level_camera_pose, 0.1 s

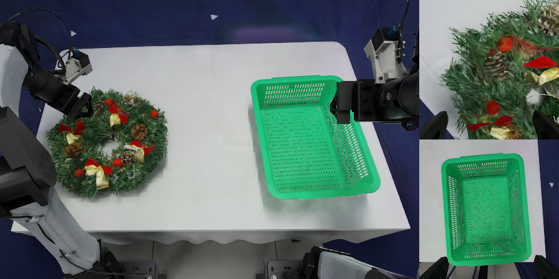R 274 441 284, -2 90 44, 100 2 1, 92. L -349 621 406, 13 97 18, 87 -2 -49, 92. Camera 747, 0 90 44, 100 0 0
R568610321498590544600502501092 L413655352513597518587498451092

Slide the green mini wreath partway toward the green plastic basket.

L412660351512598517585498448092
